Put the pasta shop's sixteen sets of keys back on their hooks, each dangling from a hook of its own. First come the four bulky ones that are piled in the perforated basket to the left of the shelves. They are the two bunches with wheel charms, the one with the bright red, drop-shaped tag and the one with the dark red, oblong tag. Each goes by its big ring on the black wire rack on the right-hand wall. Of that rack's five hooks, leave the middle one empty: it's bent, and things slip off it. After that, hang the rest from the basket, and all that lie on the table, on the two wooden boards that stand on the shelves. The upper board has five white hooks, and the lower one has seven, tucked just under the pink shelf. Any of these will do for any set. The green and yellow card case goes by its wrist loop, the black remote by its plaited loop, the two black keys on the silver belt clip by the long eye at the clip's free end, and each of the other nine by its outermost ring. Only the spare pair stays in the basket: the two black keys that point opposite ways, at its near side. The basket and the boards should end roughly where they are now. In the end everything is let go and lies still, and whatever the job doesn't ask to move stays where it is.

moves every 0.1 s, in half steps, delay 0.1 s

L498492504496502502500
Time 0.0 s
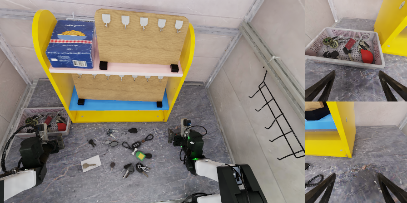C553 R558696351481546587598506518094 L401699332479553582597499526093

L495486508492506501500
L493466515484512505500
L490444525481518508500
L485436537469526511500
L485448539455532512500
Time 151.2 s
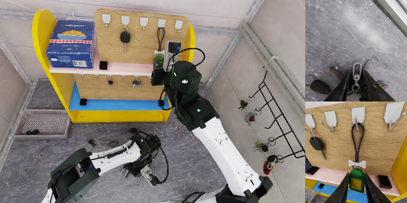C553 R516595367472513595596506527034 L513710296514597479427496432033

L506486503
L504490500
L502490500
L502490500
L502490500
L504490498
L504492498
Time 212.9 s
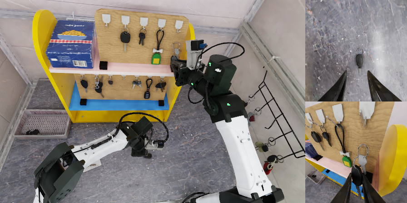C553 R530594367451519585587509549023 L517699320543590503499504400043

R508414483531500511500 L492512475487504507500
R502446496521498508500 L492514475487504507500
R497472506514498503500 L494512479487502507500
R497492508506500503500 L495508484492502505500
R495500508 L497502490
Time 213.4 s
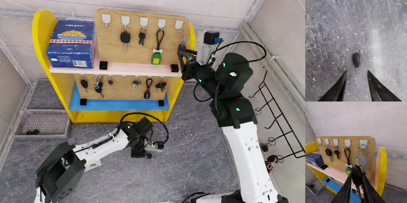C553 R532580364451503587587507549023 L517700318541591498498499400043

R495508508 L499500494
R495512508
R495514508
R495514508
R495514506
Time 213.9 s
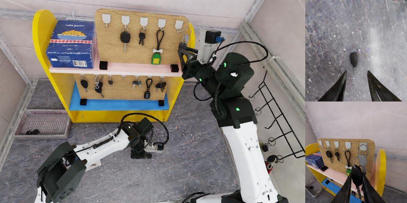C553 R532579365451501587587506549023 L516701316539592496497497400043

R495512506
R498510502
R500508502
R500506500
R500506500
R500506500
R500506500
R500506500
R500506500
R500504500
hold
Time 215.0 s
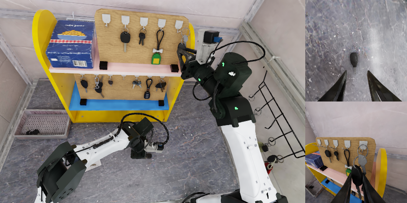C553 R531580365451502587587507549023 L516701316539592496497497400043

hold
hold
R492500503 L519510516504496496500
R481498510 L538520529509494493500
R483502515 L544538528509494493500
R484500517 L536554521506492499500
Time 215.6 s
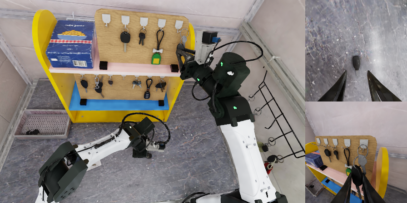C553 R529583367450504586586507550023 L521702319543590499497501400043

R495490510 L523556512502492500500
R500480502506502501500 L517550512502492502500
R500478500508502501500 L504542502498494504500
R500478500508502501500 L493540491493494509500
R500478500508502501500 L489530491493496509500
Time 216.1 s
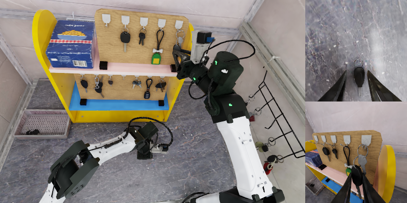C553 R529584368449506586586507550023 L524710319543590499498500400043

R500478500508502501500 L489524493495496508500
R500478498508502501500 L488518497495496508500
R502480498506502501500 L488516497495496506500
R500482498 L488516497495496506500
R500486498 L488516497495496508500
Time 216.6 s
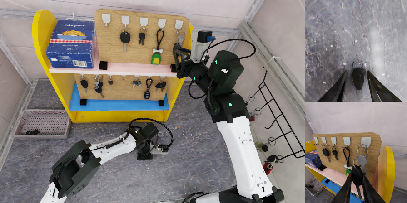C553 R529582368450504587587507549023 L524711318542591498497499400043

R500496500 L488516497495496506500
L490512497497496506500
L492508499
L492508499
L492508499
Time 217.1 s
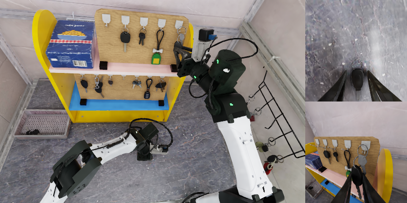C553 R529581368450503587587506549023 L524712318541591497499498400043

L492506499
L492508499
L492508499
L492506499
L494506499
L494506499
L494506497
R500506502 L494506497500500502495
R497510506 L494506497498500502495
R497512508 L494506497498500502490
R497514512 L497506494496500502490
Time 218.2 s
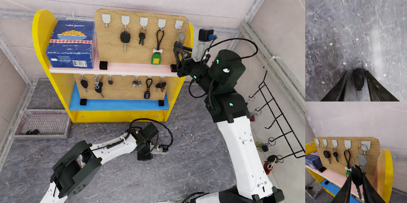C553 R529581368450502587587506549023 L524712319540591500500500400036

R497514512 L497506490496502502490
R495514512 L497504488494502501490
R495514512 L497504488494502499490
R497514512 L497506490494502499490
R499516514 L499504490494502499490
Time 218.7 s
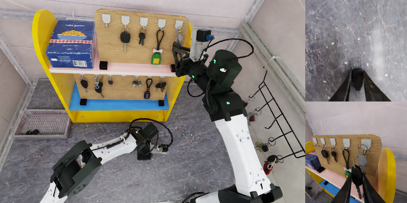C553 R528583370450503587587506549023 L524712319540592500500500400025

R499518516 L499504488494502499495
R497520516 L499504488494502499495
R495522514 L499504490496502500495
R497516508 L499504490496502500505
R500508504 L499504492
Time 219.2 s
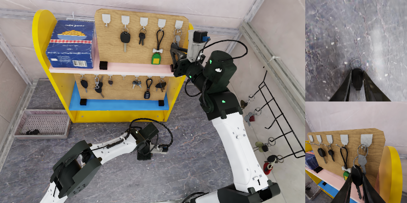C553 R527586372450503587587506549023 L524712319540592500500500400025

L499504494
L499504494
R502504500 L498504496
R502504500 L498504496
R502504500 L498504496
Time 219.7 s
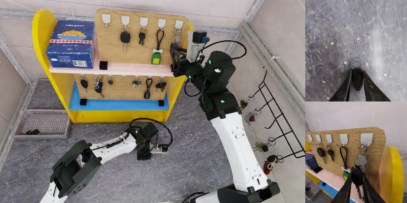C553 R527586373450503587587506549023 L524712319541591499500499400025

L498504496
L498504496
L498504496
L498504496
L498504496
L498504496
R500498498500500500515 L498504496
R500498498500500500515 L498504496
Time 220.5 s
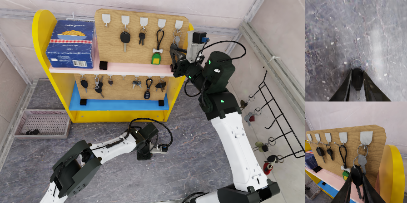C553 R527587373450503587587506550025 L524712319541591499500499400025

R500498498500500500510 L498504496
L498504496
L498504496
L498504496
L506456503507500493500
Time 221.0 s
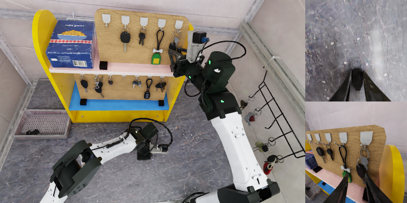C553 R527587373450503587587506550037 L524712319541591499500499400025

L511410509513500485500
L511376515520498480500
L518344530530496475500
L515310558545484468500
L503292579553474466500
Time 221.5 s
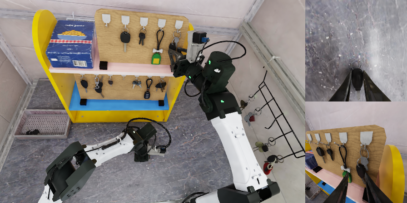C553 R527587373450503587587506550037 L520704315541591498500498400025

L488284593559462467500
L483284605563456467500
R512500479 L472284610565450466500
R524500460 L466280610565448464500
R528520434497496494500 L463272607566446462500
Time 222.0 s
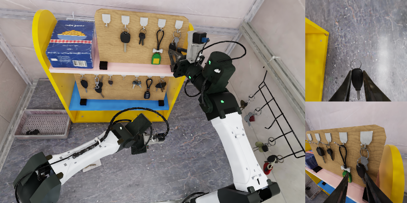C553 R528588371450504587587506549037 L514679324546585526520518404025

R527534420495492486500 L461262607568446460500
R496584429487480469500 L457250605568444456500
R468632449478470456500 L453232600571444450500
R447676459471462445500 L449212598573442444500
R441700459465456441500 L442198593575442442500
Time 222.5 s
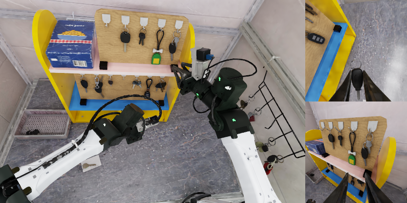C553 R530599359444516581582495557037 L505656335542573554546534418025

R437696440467450443500 L436190587575442440500
R434678426471444445500 L431190578574442438500
R422668423472438449500 L422192569572442436500
R412664422472436451500 L414192561572442436500
R398664429472434453507 L405194552572442434500
